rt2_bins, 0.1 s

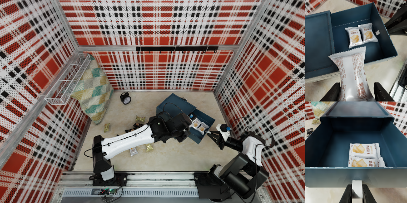R 211 -301 187, 62 70 -37, 75 -66 0, 13. L 197 -121 273, 42 -57 -71, -83 -55 -5, 49. Camera -120 49 895, 64 0 -77, 0 -100 0

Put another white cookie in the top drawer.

0 128 128 128 128 128 128 255 134 117 127 126 126 134 120
